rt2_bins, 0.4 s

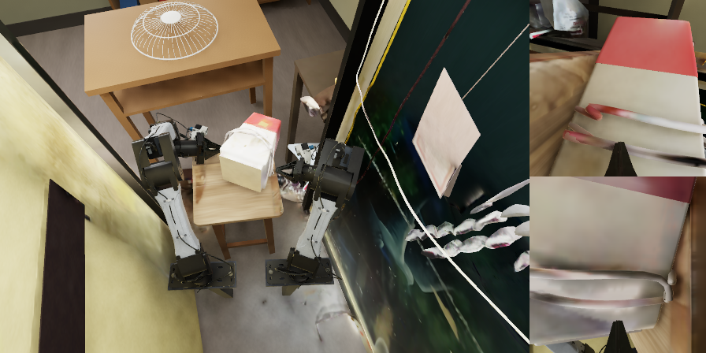R 330 -105 66, 27 94 -21, -1 -22 -98, 0. L 424 99 70, 14 -95 -29, 21 -25 94, 0. Camera -133 -47 913, 46 -1 -89, -3 -100 -1

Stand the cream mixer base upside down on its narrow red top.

0 121 130 127 154 179 137 255 121 134 124 131 117 127 255
